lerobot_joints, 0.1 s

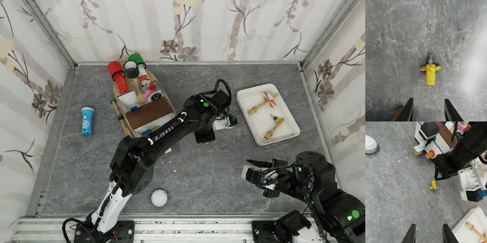R joints 26 33 47 -50 -19 -50, 169 -162 221, 50 62 -61, 86 -25 45, 31. L joints -47 131 119 -69 1 33, 337 -44 85, 10 -11 -99, -98 -15 -9, 40. Camera 2 36 858, 45 0 -89, 0 -100 0
{"right_j1.pos": 26.3, "right_j2.pos": 33.1, "right_j3.pos": 46.9, "right_j4.pos": -49.8, "right_j5.pos": -19.1, "right_j6.pos": -50.5, "right_grip.pos": 31, "left_j1.pos": -47.2, "left_j2.pos": 131.1, "left_j3.pos": 119.5, "left_j4.pos": -68.5, "left_j5.pos": 0.8, "left_j6.pos": 33.5, "left_grip.pos": 39}

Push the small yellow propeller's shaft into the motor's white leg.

{"right_j1.pos": 26.3, "right_j2.pos": 33.1, "right_j3.pos": 46.9, "right_j4.pos": -49.8, "right_j5.pos": -19.2, "right_j6.pos": -50.5, "right_grip.pos": 32, "left_j1.pos": -47.2, "left_j2.pos": 130.9, "left_j3.pos": 118.4, "left_j4.pos": -68.6, "left_j5.pos": 0.3, "left_j6.pos": 33.5, "left_grip.pos": 40}
